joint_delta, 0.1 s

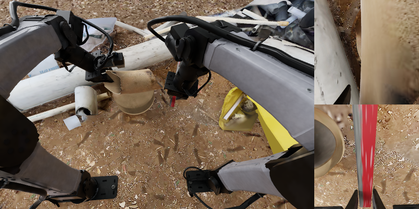R joints 23 95 82 -72 -4 39, 284 -90 140, 5 11 -99, -26 -96 -12, 18. L joints 0 107 89 -60 24 86, 400 157 126, 20 -40 -89, -98 -6 -19, 45. Camera 57 0 548, 43 -6 -90, -5 -100 4

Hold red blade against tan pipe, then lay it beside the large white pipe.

R444519472534519495482 L503503510493491506501
